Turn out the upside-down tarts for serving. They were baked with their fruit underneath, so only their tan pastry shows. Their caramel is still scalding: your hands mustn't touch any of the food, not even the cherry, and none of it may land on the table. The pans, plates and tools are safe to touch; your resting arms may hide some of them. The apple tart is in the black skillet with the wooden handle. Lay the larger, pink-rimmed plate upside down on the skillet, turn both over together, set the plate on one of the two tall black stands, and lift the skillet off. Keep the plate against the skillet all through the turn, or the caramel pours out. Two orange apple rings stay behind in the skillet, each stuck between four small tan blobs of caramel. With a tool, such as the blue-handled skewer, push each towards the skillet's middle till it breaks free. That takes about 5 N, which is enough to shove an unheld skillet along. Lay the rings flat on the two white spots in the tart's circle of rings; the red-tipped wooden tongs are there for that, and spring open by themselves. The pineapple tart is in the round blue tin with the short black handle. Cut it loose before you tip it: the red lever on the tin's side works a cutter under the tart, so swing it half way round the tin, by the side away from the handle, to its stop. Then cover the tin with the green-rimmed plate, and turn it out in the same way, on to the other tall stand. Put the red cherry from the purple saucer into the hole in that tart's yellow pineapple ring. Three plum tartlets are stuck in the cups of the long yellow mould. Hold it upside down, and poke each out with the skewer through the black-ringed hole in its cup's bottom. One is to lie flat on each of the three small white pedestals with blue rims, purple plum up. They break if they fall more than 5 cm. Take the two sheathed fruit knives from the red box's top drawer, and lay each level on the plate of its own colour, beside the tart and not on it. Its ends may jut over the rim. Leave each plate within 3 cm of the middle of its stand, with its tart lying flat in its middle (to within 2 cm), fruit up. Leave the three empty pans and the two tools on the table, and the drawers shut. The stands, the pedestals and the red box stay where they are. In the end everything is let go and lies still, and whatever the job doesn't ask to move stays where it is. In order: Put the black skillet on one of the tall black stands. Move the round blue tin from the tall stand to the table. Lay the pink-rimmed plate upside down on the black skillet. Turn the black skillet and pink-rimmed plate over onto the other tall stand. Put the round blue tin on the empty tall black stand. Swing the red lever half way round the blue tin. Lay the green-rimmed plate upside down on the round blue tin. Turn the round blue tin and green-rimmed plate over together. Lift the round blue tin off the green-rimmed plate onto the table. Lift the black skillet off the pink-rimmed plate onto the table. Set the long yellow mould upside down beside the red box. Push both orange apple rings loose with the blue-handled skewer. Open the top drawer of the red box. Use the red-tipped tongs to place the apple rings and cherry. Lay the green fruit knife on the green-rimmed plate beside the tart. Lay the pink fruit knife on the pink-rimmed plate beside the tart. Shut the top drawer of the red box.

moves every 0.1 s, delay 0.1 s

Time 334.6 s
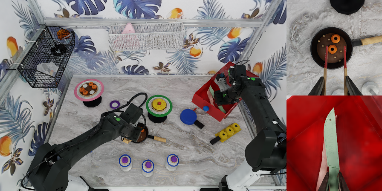C551 R598672376495592538599499513015 L491694343518593532589498455036

R496468500509498499490 L501519503505496496500
R496460500512498499490 L500516502504497497500
R496452500514498499490 L501506502504498498500
R489447501515496499490 L504494506505499497500
R481445502514493499490 L503494505504499498500
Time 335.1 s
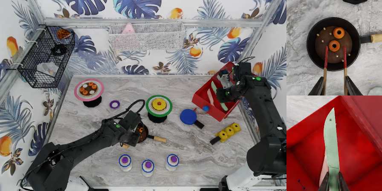C551 R597663376496588547599497514015 L490701342518592533591497458036

R478452501511492499490 L501495503503499499500
R470462501507490499490 L500496502
R463471501503488499490 L500496501
R457476503500485498490 L500496501
R470487503498489498490 L500496501
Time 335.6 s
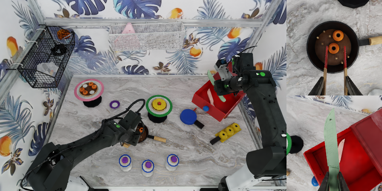C551 R587647378491582556597494524015 L490701343519592535591497458036

R470501503496489498490 L500496501
R467509502494488498490 L500496501
R457508505495485498490 L500497501
R466504505497488498490 L500497500
R469508504498489499490 L500497500
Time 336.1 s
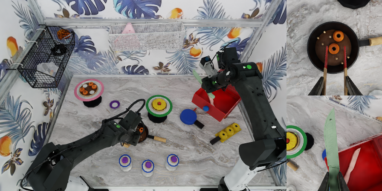C551 R573648381484585550592494540015 L490701343519592535591497459036

R468512503498489499490 L500497500
R461516506498487499490 L500498500
R467514507498489499490 L500498500
R469516509499489499490 L499498500
R469517510501489500490 L500498500
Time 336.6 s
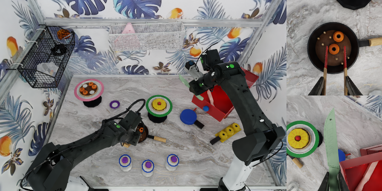C551 R561655381479589541585495553015 L490700343519591536591497459036

R463519511501488500490 L500498500
R469516509501490501490 L500498500
R471523510500490500490 L499498500
R474525509500491500490 L499498499
R473525509500491500490 L500498499
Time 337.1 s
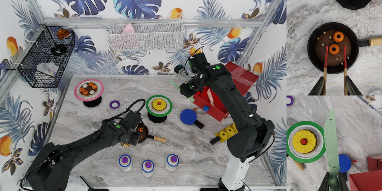C551 R551662383476589538579495562015 L490700343519591536591497459036

R473524508500491500490
R479516508500493501490
R485514506500495501490
R489513505500496501490
R490514504499496500490
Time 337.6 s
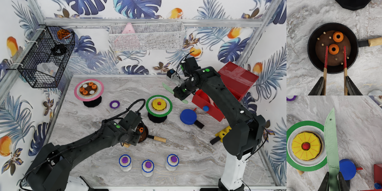C551 R546669384474590534575496566015 L491700343519591536591497459036

R490515503499496500490
R489514503499496500490
R490513503498497500490
R490513503498497500490
R490512503498497500490
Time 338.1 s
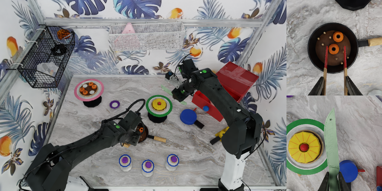C551 R545674385475591531574497567015 L490700343519591536591497459036

R491508502500497500490
R492504502500497501490
R492503502501497501490
R493503502
R493503502
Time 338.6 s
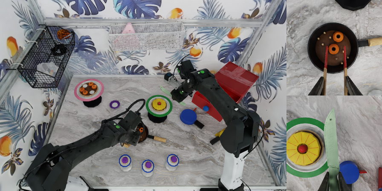C551 R544675385475592531573498568015 L490700343519591536591497459036

R494503501
R494503501
R494503501
R494503501
R494503501
R494503501
R494503501
R494503501
R494503500
R495503500
R497503500
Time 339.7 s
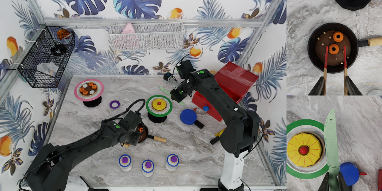C551 R543675385474591531572497569015 L490700343519591536591497459037

R499503501
R499502501
R499502500
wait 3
R499507501497503500490 L500507501498500501500
R499513502495506500490 L500514502496500503500
R499512502495506500490 L500514502496500503500
R500511501495507500490 L500516502495500504500
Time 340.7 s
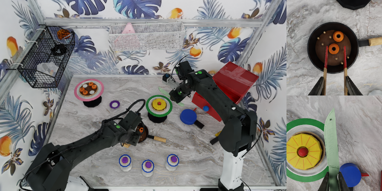C551 R542678386474592529573499569015 L490701343518592535591498459037

R500507501496507500490 L501512503496500503500
R501505501496507500490 L502511504497500502500
R501506501496506500490 L502509504497500502500
R501505501497505499490 L503507505
R502503500498504499490 L503506505
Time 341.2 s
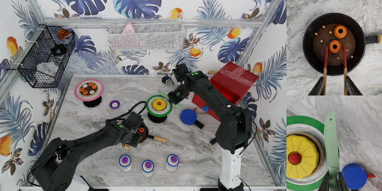C551 R542683386476594525576502565015 L490706342515594531591499459037

R502502500498503499490 L504503506
R502503500498503499490 L503502506
R502503500498503499490 L503502505
R502501500498503499490 L503502505
R502499500499503499490 L503502504
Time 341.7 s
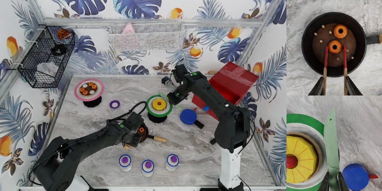C551 R542685386476594523577503564015 L490707342514594531591499459037

R502499500499503499490 L503502505
R502499500499503499490 L502502504
R502499500 L502502504
R502499500 L503502504
R502499499 L502502504
R503499499 L502502504
R502499499 L502502504
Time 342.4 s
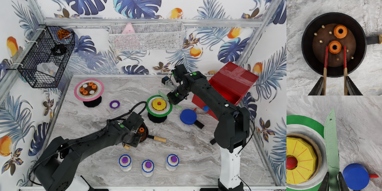C551 R542685386477594523578504563015 L490707342514594531591499459037

R502499499 L502502504
R502499499 L502502504
R502499499 L503501504
R502499499 L504499503
R502499499 L503498503
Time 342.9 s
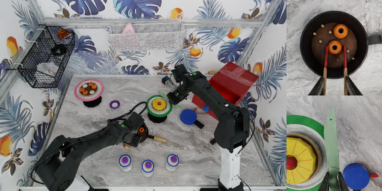C551 R542685386477595523578503562015 L490708343514594530591500459037

L502498502
L502498502
L502499501
L502499501
L502499501
L502499501
L502499501
L502499501
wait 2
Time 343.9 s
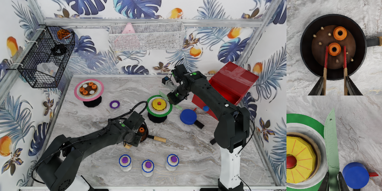C551 R542685386478595523578503562015 L491707343514594531591500459037

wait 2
R500499500500500500514 L500500500499500501493
R500499501500500500508 L500500500499500501493
R500499501500500500506
L497501498
L497501497
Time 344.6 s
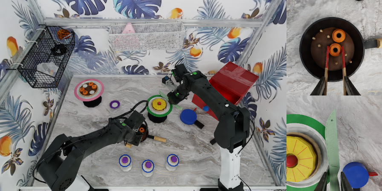C551 R542684386478595523578503562023 L492707344515594531591499459032

R500502500 L497501497
R500502501 L498501498
R500494501502500501500 L498501498
R500486500504500502500 L498501498
R502473499507500503500 L498501498
R504459497510500504500 L498501498
R512450490511502505500 L498501498
R519448484510505506500 L498501498
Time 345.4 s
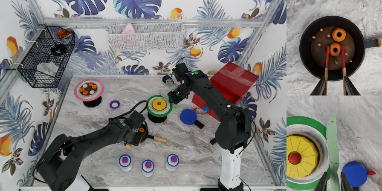C551 R542678385476593528578502562023 L491707344514594530591499459032

R524455479507506505500 L499500498
R531467477503509504500 L499500498
R534477476500511504500
R536481474498512504500 L498500499
R526485480499509503500 L498500499
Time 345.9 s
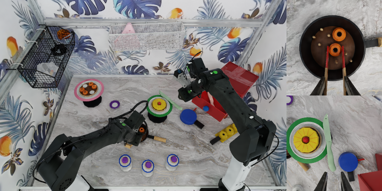C551 R552665378475590536584501554023 L491707344514594530591499459032

R526484482500510504500 L498500499
R529485482499511504500 L499500499
R536484480499513505500
R528485484500511504500 L499500498
R529487486500511505500 L499500499
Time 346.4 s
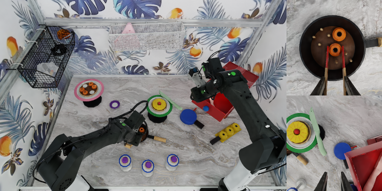C551 R567658373480589540592504539023 L491707344514594530591499459032

R531488489499513506500
R535489490499514506500
R540491497499516506500
R538491503500516507500
R532492506501514507500
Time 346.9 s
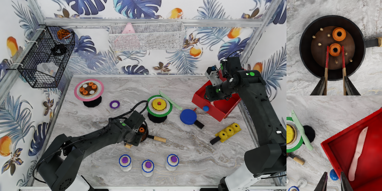C551 R580656371483590541597508522023 L491707344514594530591499459032

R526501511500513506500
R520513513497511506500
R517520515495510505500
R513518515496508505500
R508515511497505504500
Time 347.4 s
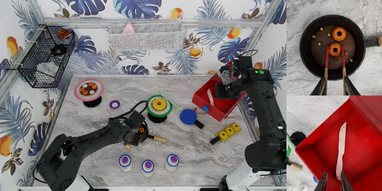C551 R591659374486591539599513504023 L491707343514594530591499459032

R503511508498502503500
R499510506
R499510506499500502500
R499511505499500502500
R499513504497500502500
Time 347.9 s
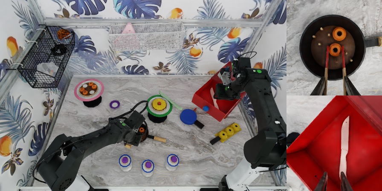C551 R593663375486592536599514501023 L491707343514594530591499459032

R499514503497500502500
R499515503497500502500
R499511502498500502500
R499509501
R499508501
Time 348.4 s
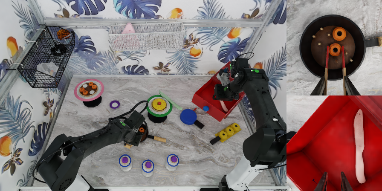C551 R593665376486593533599515500023 L491707343514594530591499459032

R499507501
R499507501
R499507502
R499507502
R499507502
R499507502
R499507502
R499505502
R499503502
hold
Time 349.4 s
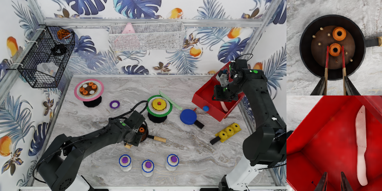C551 R593667376485593532599516500023 L491707343514594530591499459032

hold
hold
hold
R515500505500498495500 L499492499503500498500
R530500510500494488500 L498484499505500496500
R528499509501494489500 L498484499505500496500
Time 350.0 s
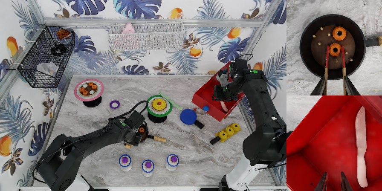C551 R594668377485594532599515500023 L491706343514594530591499459032

R530497509501492486507 L497474501508500493500
R531495507501491484507 L495467502510499492500
R525494507501492486505 L487463508509497494500
R517496502500494490500 L481462516507495496500
R509496499499496493500 L476465521504494499500
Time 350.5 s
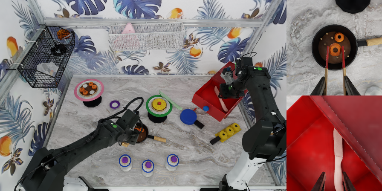C551 R605669381496594533600502507030 L487694344519590539592497461032

R505495499500497495500 L485473517503496499500
R504495499500498496500 L485473516503497499500
R503495499500498497500 L482473517503496500500
R502495499500498497500 L476468523503494500500
R502495499500498497500 L483473520504496499500
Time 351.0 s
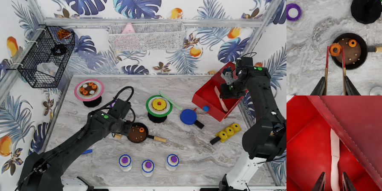C551 R605669381497595532600500508030 L479686350515590541595499468032

R502495499500498497500 L482477519503496500500
R503495498500498497500 L479480520501496500500
R503495499500498497500 L474476525502494500500
R502496499 L482480522502496500500
R501496499 L482482520502496500500
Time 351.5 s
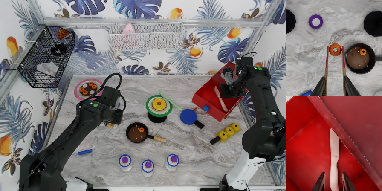C551 R606668381498595533600499509030 L468675359509589545598501478032

R501496498 L479483522501495501500
R502496498 L472480528502493501500
R502496498 L479484523503495500500
R501496499 L479486522503495501500
R501496499 L476487524502495501500
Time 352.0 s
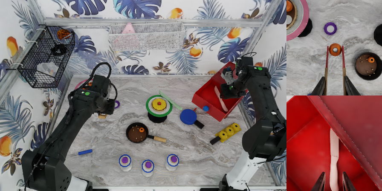C551 R606668381498595532600499509030 L459669366503589545599503486032

R501496499 L469484531503493501500
R501497499 L476487526503494501500
R501497499 L477490524503494501500
R501497499 L475491526503494502500
R502497499 L467490532504492502500
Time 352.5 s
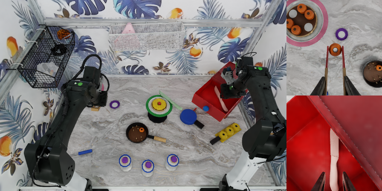C551 R606668381498595533600499509030 L449665374497589546600505495032

R501497499 L472492527504493502500
R501497499 L472494527504493502500
R501497499 L471495528503493503500
R502497499 L464495534504491503500
R501497499 L471496527504493503500
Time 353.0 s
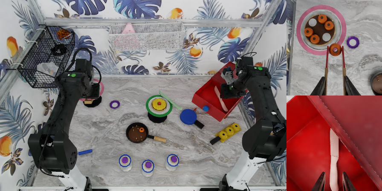C551 R606668381498595533600499509030 L438664383491588546600507505032

R501497499 L473501527504494503500
R501498499 L475502528504495502500
R501498499 L474503532504494502500
R501498499 L474504531504494502500
R501498499 L483501524505496502500
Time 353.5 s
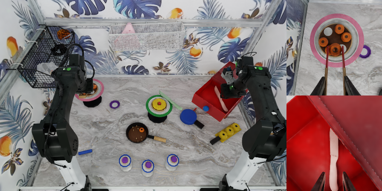C551 R606668381499595533600498509030 L428666391485588544599510513032

R501498499 L487499522505498502500
L490498522506499501500
L490498524506499501500
L490500522505499501500
L491500521505499501500
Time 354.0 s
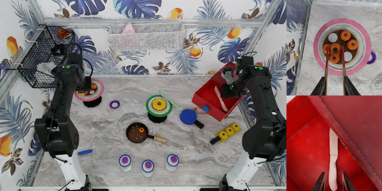C551 R606668381499595532599497510030 L425668396484588544598511515032

L492499521505499501500
L491499520505499501500
L491499520505499501500
L492499517505499501500
L493498514505499500500
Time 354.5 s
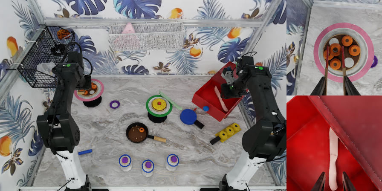C551 R606667381499595532599497510030 L423669399483588544598511515032

L494497513505499500500
L494496513505499501500
L495496513505500501500
L496497513505500500500
L496498512505500500500
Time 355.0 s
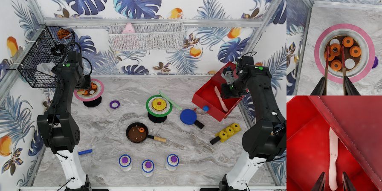C551 R606667381499595532599497510030 L423669400483588544598511515032

L496498512505499500500
L496498512505499500500
L496498512505499500500
L496498512505499500500
L496498512505499500500
L496498511504499500500
L497500508
L498500505
